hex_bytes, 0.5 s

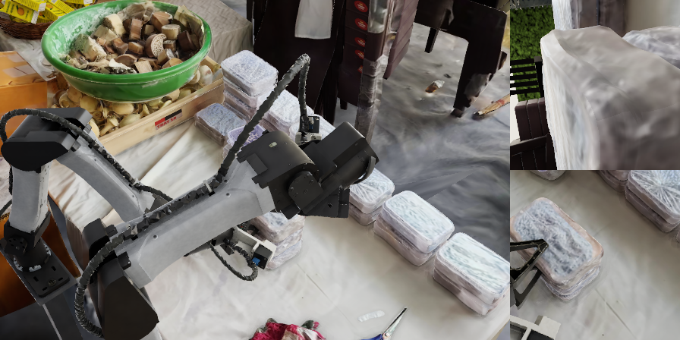R 78 599 588, 7 71 70, 99 0 -10, 93. L 8 800 714, 74 31 59, -26 95 -17, 66. Camera 917, 0 68 73, 100 0 0

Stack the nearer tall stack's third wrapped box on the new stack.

8008008008008008000007317326237FA7FE8084B7
